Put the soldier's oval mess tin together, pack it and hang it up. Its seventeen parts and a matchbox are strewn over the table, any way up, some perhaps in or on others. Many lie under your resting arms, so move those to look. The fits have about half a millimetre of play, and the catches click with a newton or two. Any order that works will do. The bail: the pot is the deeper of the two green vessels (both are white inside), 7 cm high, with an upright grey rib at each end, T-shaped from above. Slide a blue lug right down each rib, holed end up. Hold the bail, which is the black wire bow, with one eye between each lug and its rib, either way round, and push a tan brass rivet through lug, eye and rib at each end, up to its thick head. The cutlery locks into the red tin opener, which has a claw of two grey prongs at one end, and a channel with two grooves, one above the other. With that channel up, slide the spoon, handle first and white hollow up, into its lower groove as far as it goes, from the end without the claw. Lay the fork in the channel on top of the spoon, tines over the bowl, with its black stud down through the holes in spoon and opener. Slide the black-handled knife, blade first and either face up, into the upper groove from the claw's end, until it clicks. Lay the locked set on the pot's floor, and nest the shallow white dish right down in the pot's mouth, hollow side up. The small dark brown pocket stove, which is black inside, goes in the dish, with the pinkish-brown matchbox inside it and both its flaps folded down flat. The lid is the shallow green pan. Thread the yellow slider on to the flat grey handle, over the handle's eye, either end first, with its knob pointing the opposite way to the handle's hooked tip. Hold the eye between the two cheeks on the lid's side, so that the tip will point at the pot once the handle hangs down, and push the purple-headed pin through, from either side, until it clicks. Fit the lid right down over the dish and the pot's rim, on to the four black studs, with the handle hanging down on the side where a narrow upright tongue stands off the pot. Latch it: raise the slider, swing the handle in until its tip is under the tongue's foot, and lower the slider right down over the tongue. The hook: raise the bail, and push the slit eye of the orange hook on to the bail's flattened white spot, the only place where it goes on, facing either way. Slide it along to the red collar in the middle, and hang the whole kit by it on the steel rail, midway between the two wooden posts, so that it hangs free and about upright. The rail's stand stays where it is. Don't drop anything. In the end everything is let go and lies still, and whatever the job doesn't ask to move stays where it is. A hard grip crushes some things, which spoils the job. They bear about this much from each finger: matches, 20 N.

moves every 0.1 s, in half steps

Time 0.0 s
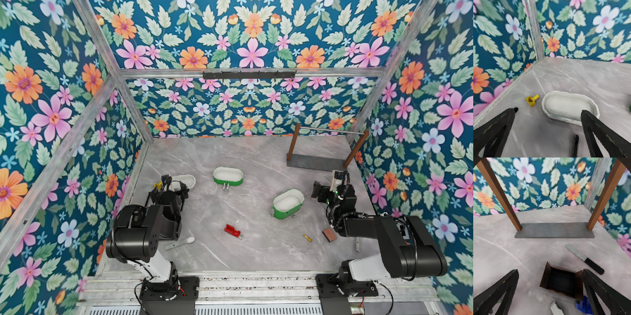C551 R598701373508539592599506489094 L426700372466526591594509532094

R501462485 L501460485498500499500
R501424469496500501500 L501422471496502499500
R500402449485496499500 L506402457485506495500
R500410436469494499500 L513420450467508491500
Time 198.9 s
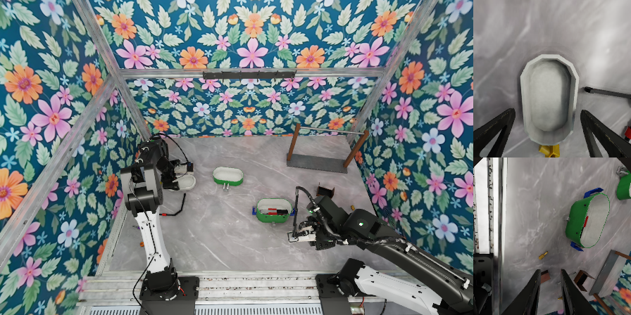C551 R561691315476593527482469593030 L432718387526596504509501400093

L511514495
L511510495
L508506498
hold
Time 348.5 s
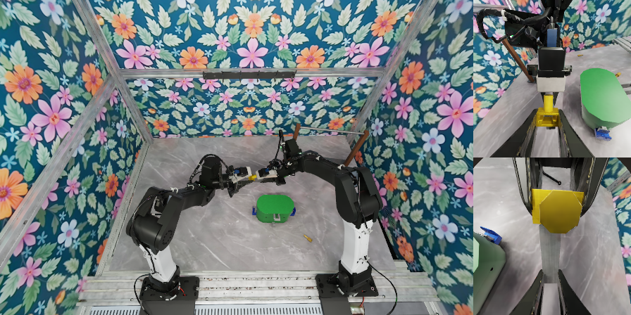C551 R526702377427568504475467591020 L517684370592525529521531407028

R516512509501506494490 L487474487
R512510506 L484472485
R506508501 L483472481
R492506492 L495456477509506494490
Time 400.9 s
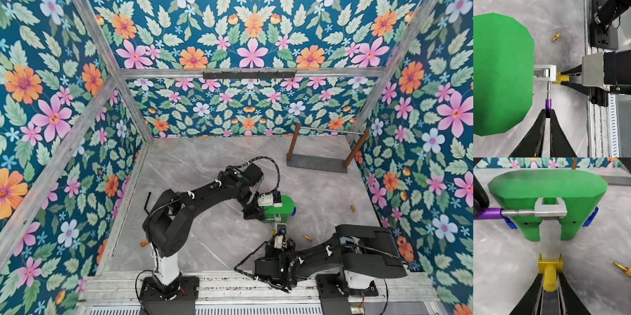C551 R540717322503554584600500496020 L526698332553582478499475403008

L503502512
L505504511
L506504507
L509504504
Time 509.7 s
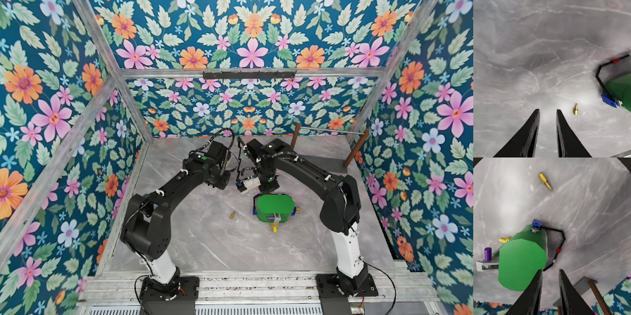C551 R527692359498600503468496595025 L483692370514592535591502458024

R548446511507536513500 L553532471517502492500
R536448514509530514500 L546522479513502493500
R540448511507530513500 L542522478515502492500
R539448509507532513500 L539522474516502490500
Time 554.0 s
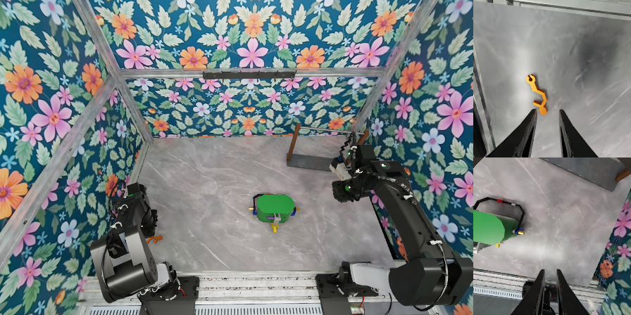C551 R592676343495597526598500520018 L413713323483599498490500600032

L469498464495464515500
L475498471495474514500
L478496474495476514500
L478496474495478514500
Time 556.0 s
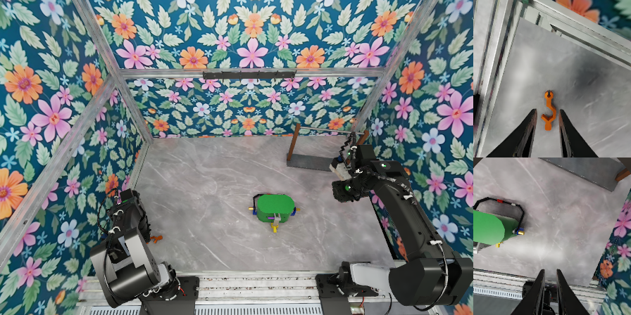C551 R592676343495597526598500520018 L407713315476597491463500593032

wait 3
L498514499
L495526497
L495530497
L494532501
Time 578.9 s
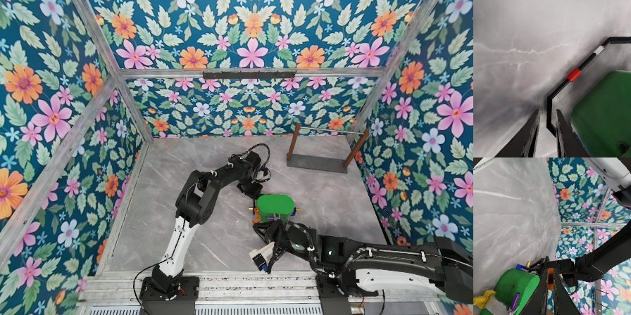C551 R515679317423538552474408528008 L522722368535594495568471432023

L504498499
L503498497
L503500497
hold
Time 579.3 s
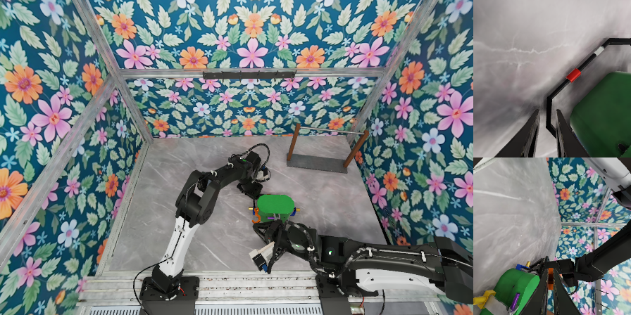C551 R515679317423538552474408528008 L522722368535593495569471434023

L492480502
L481458505
L477438507
L475416514
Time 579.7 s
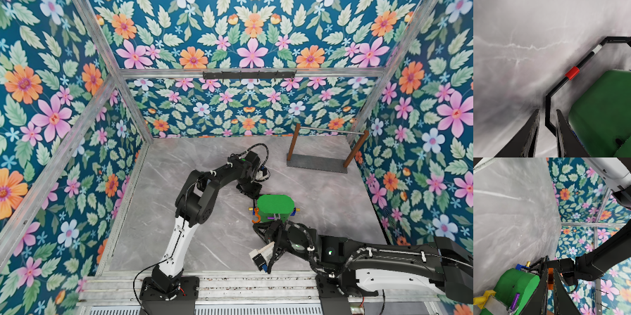C551 R515679317423538552474408528008 L521721367536593492569468435023

L479420515506502501500
L486428518508502500500
L495444515510504498500
L499454515512504497500
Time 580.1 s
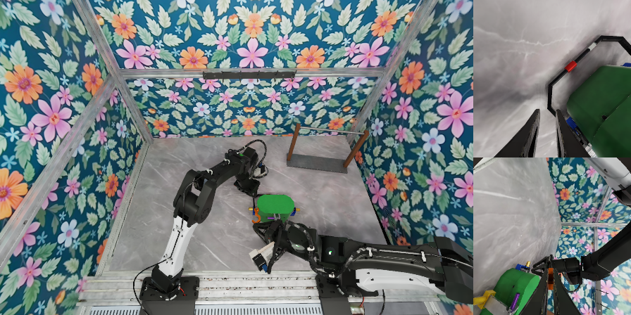C551 R515679317423538552474408528008 L519717367535593490570467436023

L500458516512504497500
L502458518514504497500
L502460518514502497500
L500468516512502497500
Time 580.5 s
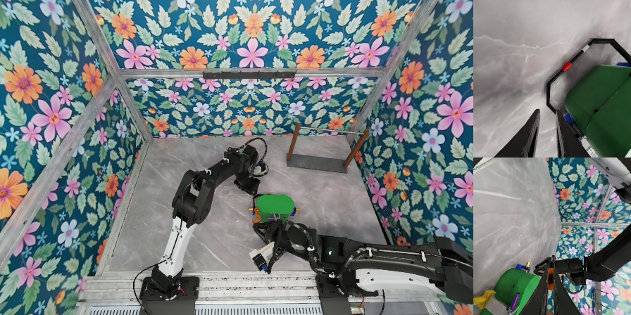C551 R515679317423538552474408528008 L519713368536593493568469434023

L498482511508500498500
L497498507
L496508501
L500510500
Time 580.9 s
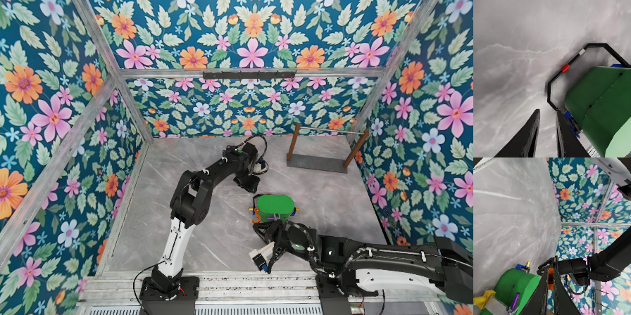C551 R515679317423538552474408528008 L519710369536593495568470433023

L500508498
L500508498
L500508498
L501508498
L500508498
L499508496
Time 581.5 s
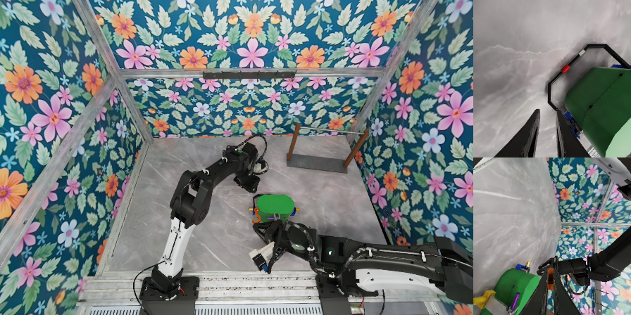C551 R515679317423538552474408528008 L519710369536593496568470433023

L499508496
L499508496
L500504498
L500504498
L500504498
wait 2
L507518494
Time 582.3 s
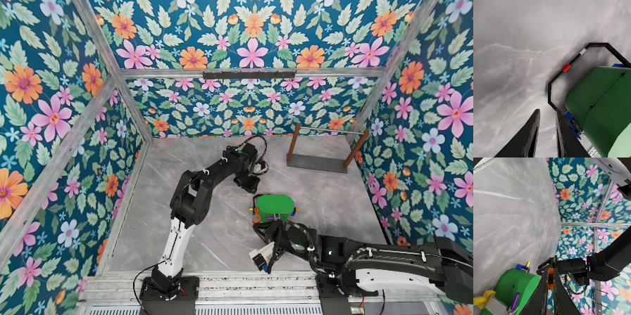C551 R515679317423538552474408528008 L519711369536593495568470433023

L512530491
L516534490
L518532496
L520530497
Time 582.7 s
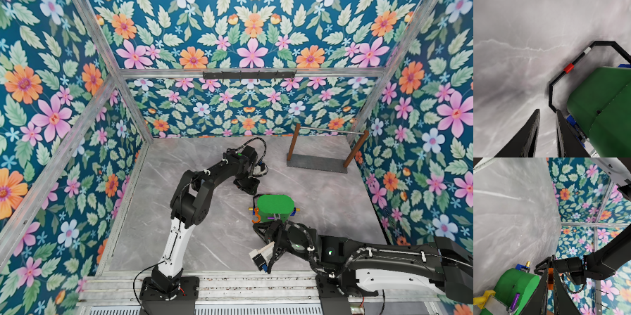C551 R515679317423538552474408528008 L519714369537593496569470434023

L519534495
L515534494
L513534495
L513532495
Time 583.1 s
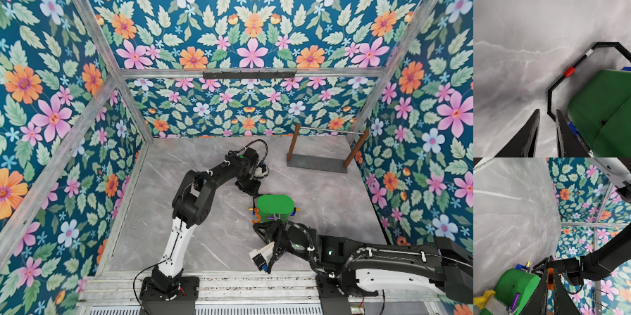C551 R515679317423538552474408528008 L521717369537593496569470434023

L513532495
L511530493
L509524494
L507520494
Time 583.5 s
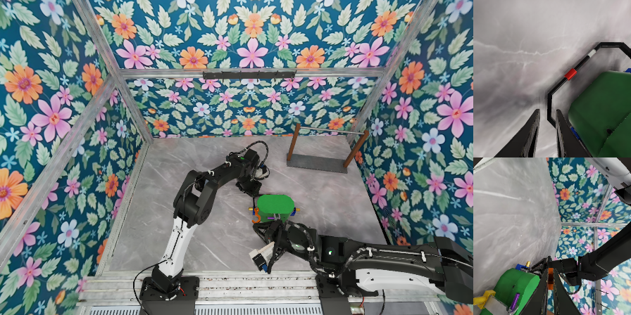C551 R515679317423538552474408528008 L521719369537593496568470434023

L507518494
L507518494
L506518492
L505516495
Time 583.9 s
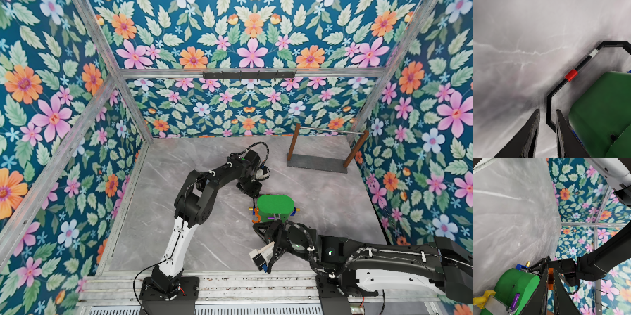C551 R515679317423538552474408528008 L522720368536593495569470434023

L503508497
hold
hold
hold
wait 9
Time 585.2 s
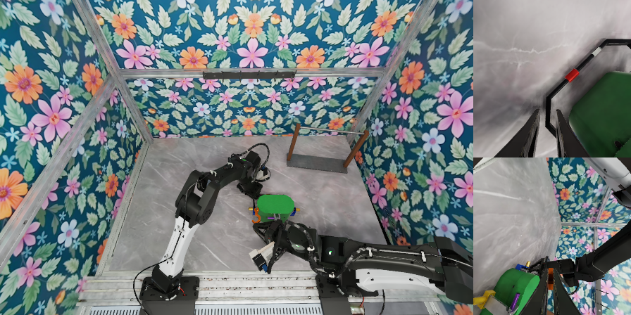C551 R515679317423538552474408528008 L522721368536593495569470434023

L500498502500500500477
L500498502500500500477
L499498502500500500491
L498500500500500500492
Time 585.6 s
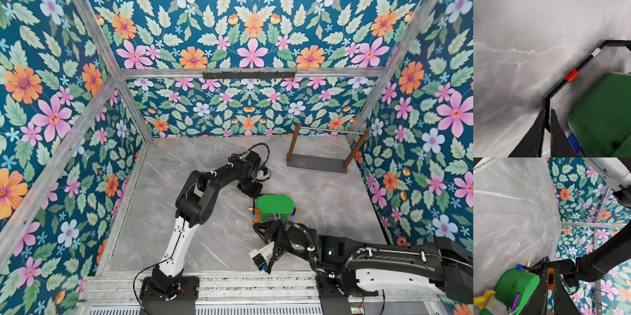C551 R515679317423538552474408528008 L522721368536593495569470434008

L498500500500502500492
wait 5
L500500498500502500516
L500500498500502500516
L500500498500502500514
hold
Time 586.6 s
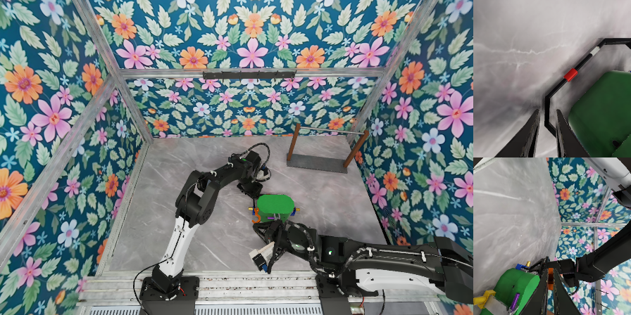C551 R515679317423538552474408528008 L522721368536593495568470433023

hold
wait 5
L490480502
L481460506498496500500
L477442507
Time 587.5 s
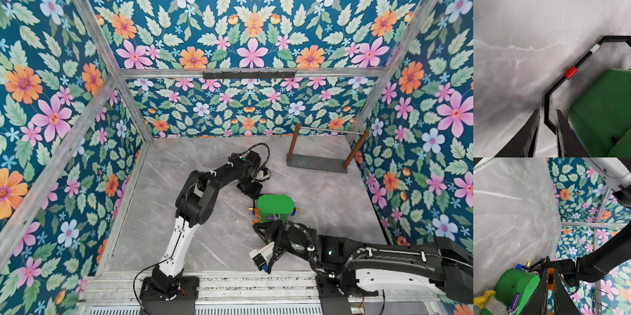C551 R515679317423538552474408528008 L522720367535593493568470433023

L474426512
L479438509
L486448503
L494456499505504497500
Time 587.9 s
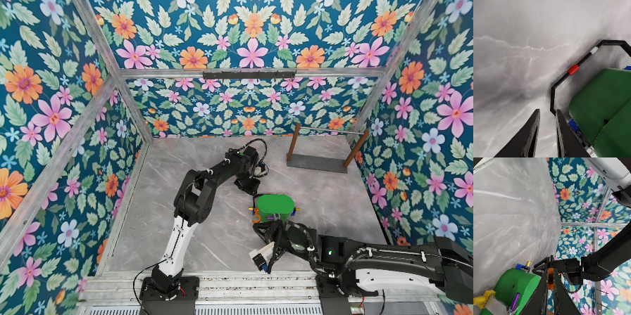C551 R515679317423538552474408528008 L519717369534594492570470436023

L498460500505504495500
L501458504507504494500
L501458506509502494500
L501462506509502494500
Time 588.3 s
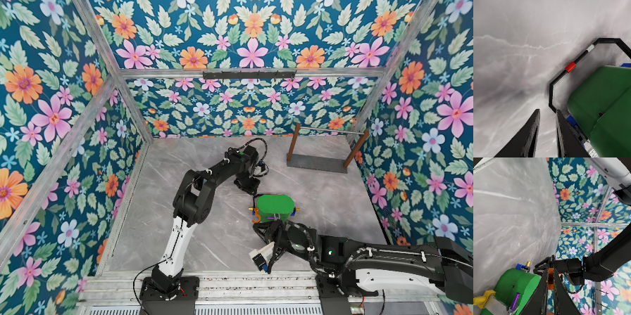C551 R515679317423538552474408528008 L519714369534594493569470434023

L501472506505502495500
L500492502
L498508499
L497514497
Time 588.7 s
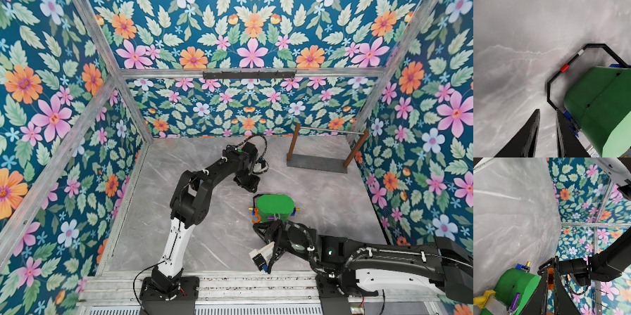C551 R515679317423538552474408528008 L519710369536593495568470433023

L500514498
L500514498
L500514498
L500512498
L500512498
L500512498
L500512498
L500510498
L500504498
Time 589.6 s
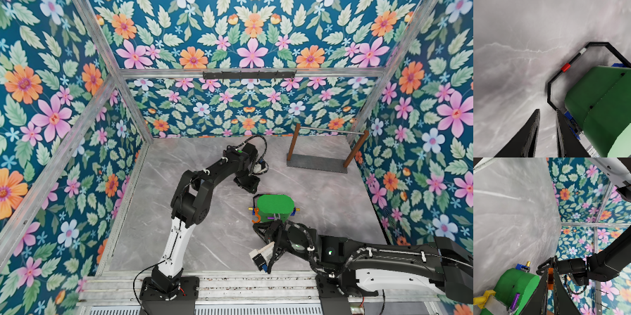C551 R515679317423538552474408528008 L519711369536593494568469433023

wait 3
L507516496
L513528493
L515534492
L513540493
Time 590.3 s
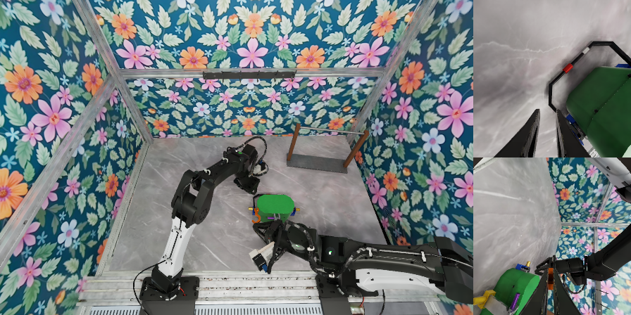C551 R515679317423538552474408528008 L519714369536593494568469433023

L515536494
L517530494
L515522494
L513522495
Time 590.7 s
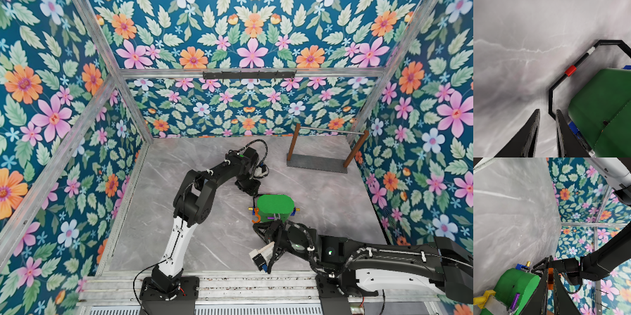C551 R515679317423538552474408528008 L520717369536593494568469433023

L513522495
L513526495
L513526493
L509520494
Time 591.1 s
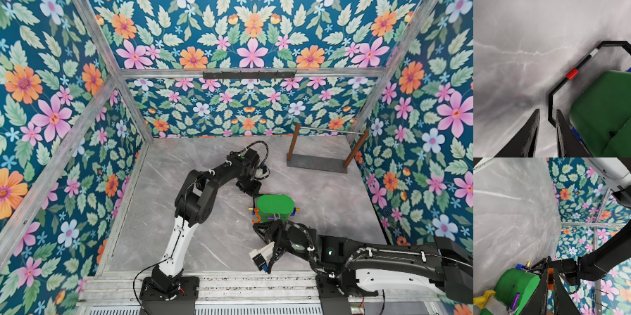C551 R515679317423538552474408528008 L521720369536593494568469433023

L507514494
L505510495
L505508495
L504508493
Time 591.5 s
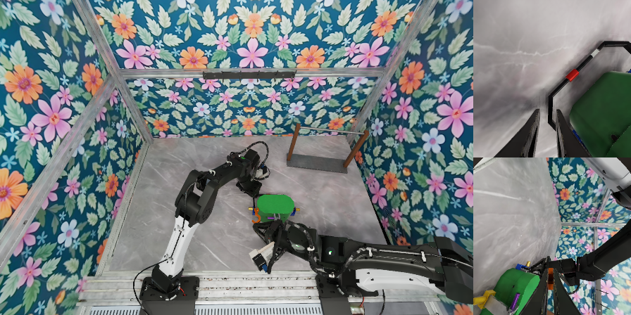C551 R515679317423538552474408528008 L522720369537593494568469433023

L504508493
L503506495
hold
hold
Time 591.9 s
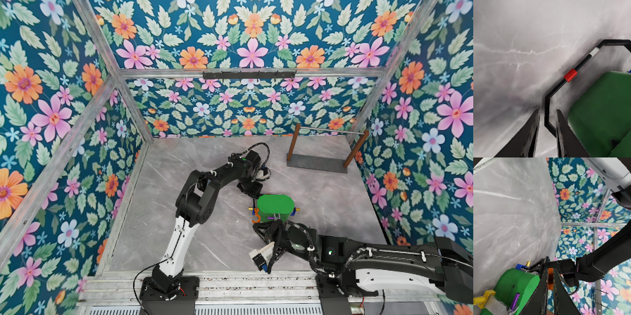C551 R515679317423538552474408528008 L522721368536593494568469434023

L497502503
L497502503
hold
hold
hold
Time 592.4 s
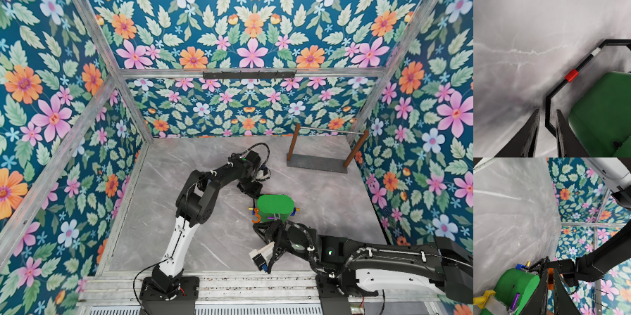C551 R515679317423538552474408528008 L522721368536593494568469434023

L498498500500500500477
L498498500500500500477
L498498500500500500491
L498500500500500500495
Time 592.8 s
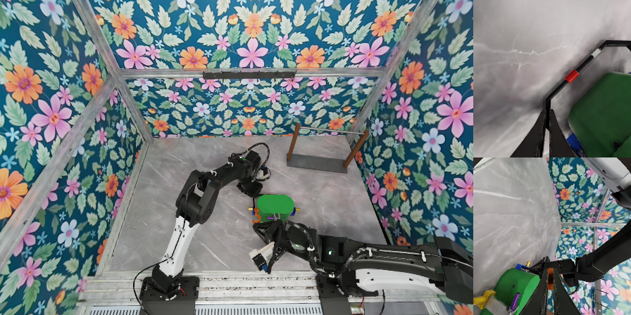C551 R515679317423538552474408528008 L522721368536593494569469434006

L500498498500500500495
L500498498500500500495
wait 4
R503472503497504503494 L499492502510500500495
R506442509495508503494 L499484506522500499495
R509414512493512506494 L500478510531500501495
R509426512493510506494 L502478510529502501495
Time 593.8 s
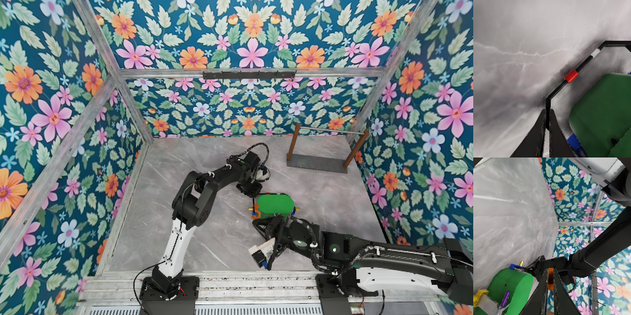C551 R514669318422535552478407529008 L522720369537593502569474433006

R516440515490514502494 L502476510531502501495
R520450516487516497494 L502474508533502501495
R521436518487518499494 L504470507537502502495
R518444516490516500494 L502478508529502501495
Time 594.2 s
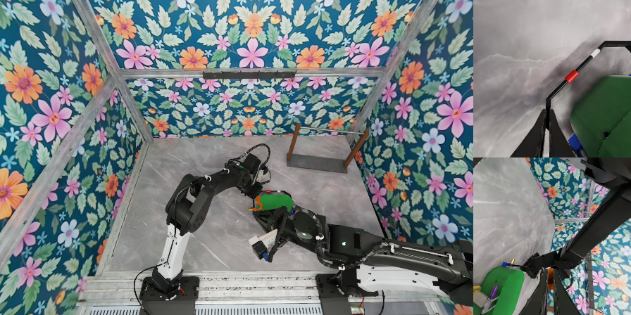C551 R514657320424534555483407534008 L522716370537591517570484430006

R523450521486520501494 L502476508530502503495
R529452526482524500494 L501472506533502502495
R528444531482528504494 L503470505537504502495
R529448538478534509494 L503464503546502502495
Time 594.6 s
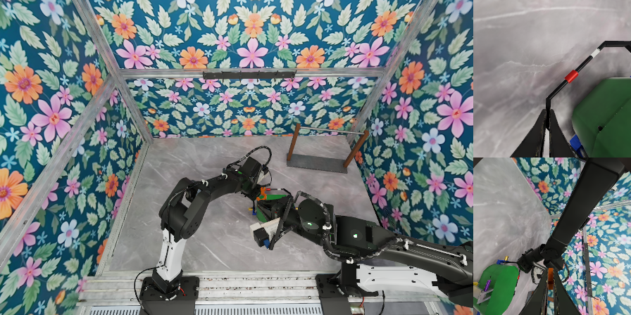C551 R517645323428534560491409541008 L522713370537588530570495429006

R535464545471540509494 L501460504552502502495
R538482551467544510494 L502456500556502503495
R538488551468546514494 L501454498558502503495
R540500550467548516494 L501456496558502503495
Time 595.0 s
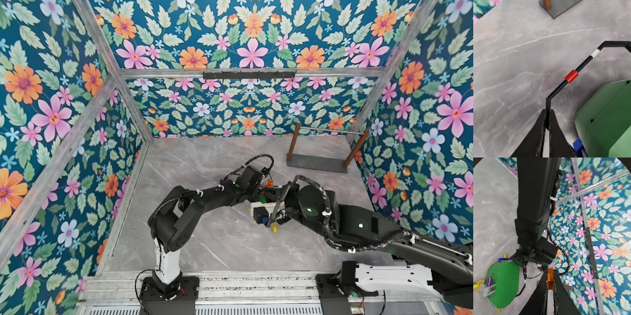C551 R521640330438538568506415553008 L522707370538576554570515430006

R540506550467548516494 L502456491558502503495
R538508551467548518494 L501458487558500503495
R538508549467548518494 L501458485556500503495
R538510549468548520494 L502460483556500503495
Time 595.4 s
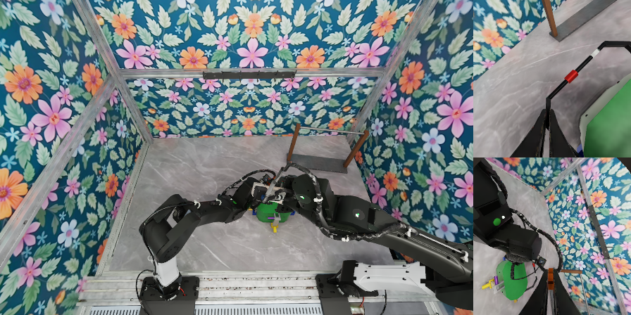C551 R525640338450544575526426562008 L522701368537557573570534437006

R538510549470550519494 L501462479556500503495
R540512546470550519494 L500464475558500501495
R540510546470548519494 L500464473558500501495
R540510546470548519494 L499468471556500501495
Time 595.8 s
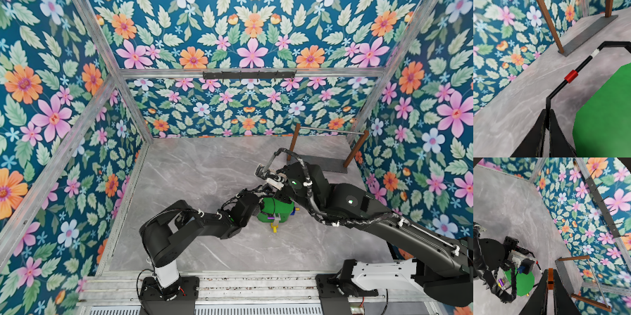C551 R530640346463551578548439563008 L521695364538534586570550450006

R540510546470548519494 L501470471556500503495
R539514542470548519494 L501480479542500503495
R538516540468548520494 L502488489525500502495
R540516538467548518494 L501494498511500504495
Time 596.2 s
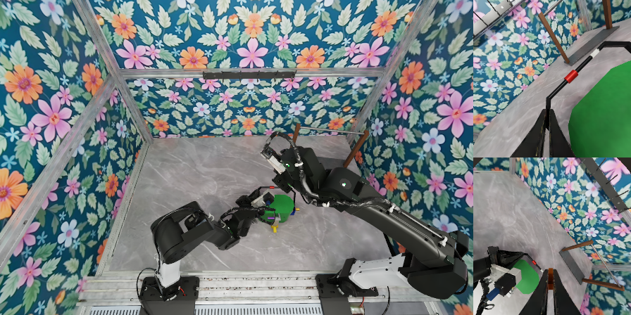C551 R534640354476558578568453556008 L522693360538517591570559460006

R538516538467546518494
R537518535467544518494
R536522533465544518494
R536524531465544518494
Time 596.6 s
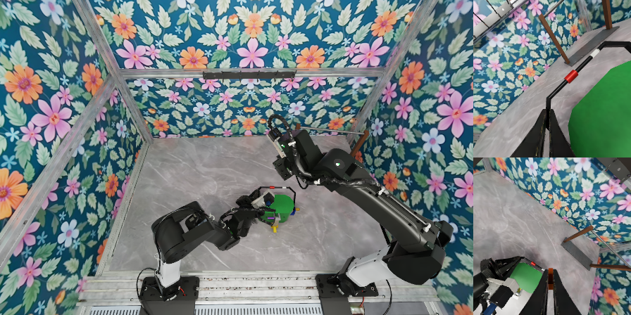C551 R539640362486566574584468544008 L522692360538516591570560461006

R534524531463544519493
R535532529463544519494
R535538527463544519494
R535556525463544517494
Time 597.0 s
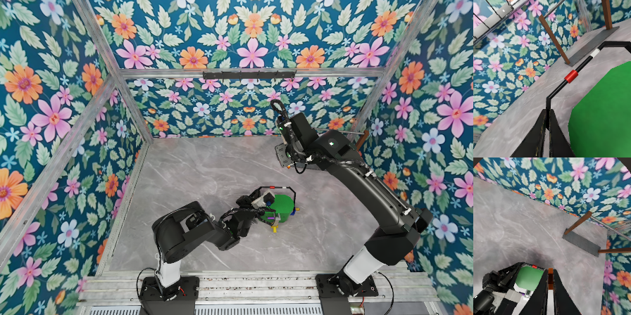C551 R543642370494574566595483527008 L522692360538515591569561461006

R533568525463544517494
R527586520467538516494
R524596517471534515494
R519596512474528512494
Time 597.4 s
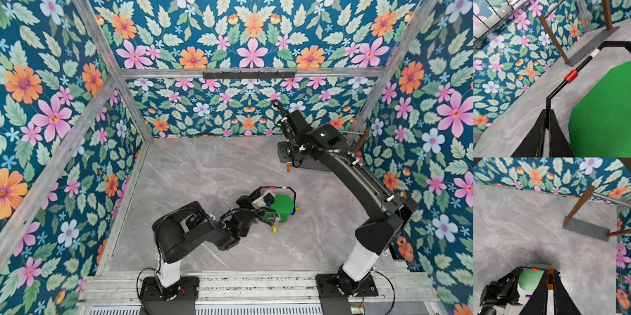C551 R548653374499583556599494510008 L522692360538515591569561461006

R509572510481520508494
R505564511487516507493
R502560508491512506494
R505562505491512504494
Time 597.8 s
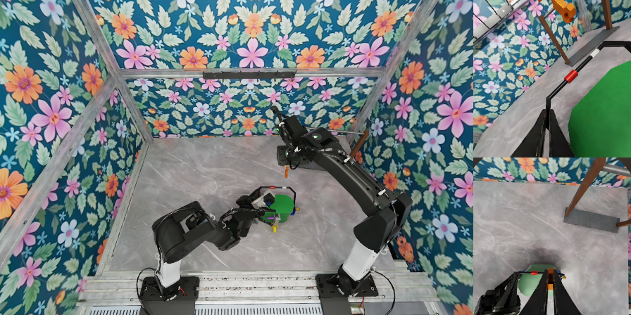C551 R549663375500587550600498503008 L522692360538515591569561461006

R507550503493510504494
R507538504495510503493
R507530503495508503494
R505526497496506501494
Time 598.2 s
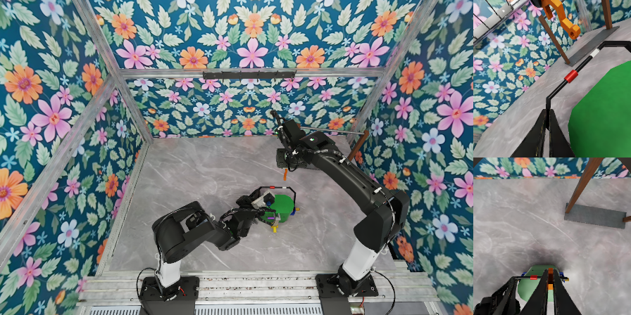C551 R549667376500587549600500499008 L522692360538515591569561461006

R504526491
R505528486
R505522485
R505516486
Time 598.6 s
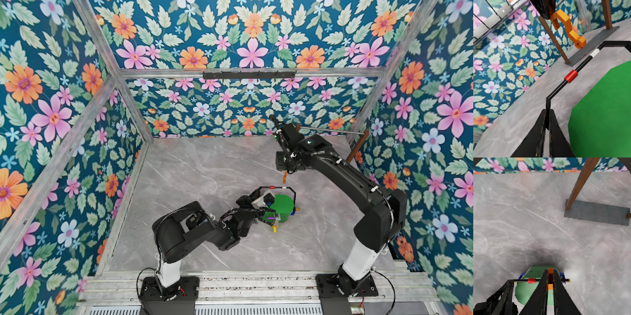C551 R549672376501588547600500498008 L522692360538515591569561461006

R507504488
R506496488
R506492490
R506494488
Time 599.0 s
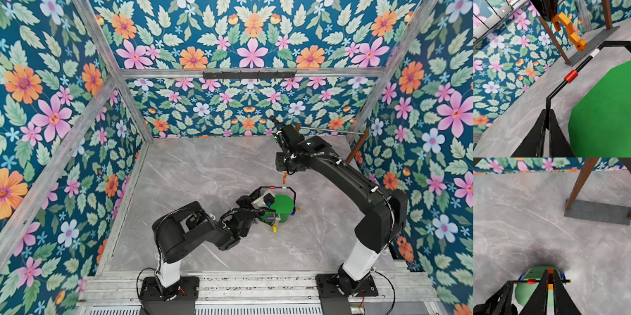C551 R549672376501588547600500497008 L522692360538515591569561461006

R506498488
R507498488
R506498490
R504498493
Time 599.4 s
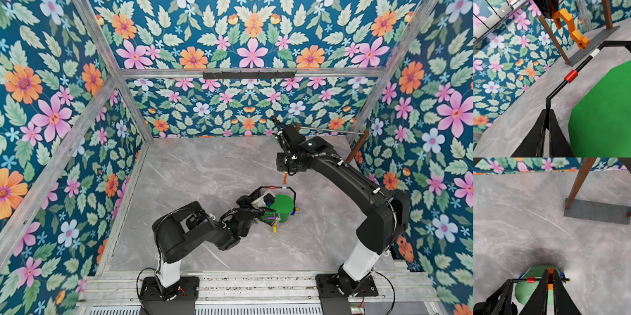C551 R550672375501588548600501497008 L522692360538515591569561461006

R503500495
R503504495
R503504495
R503504497
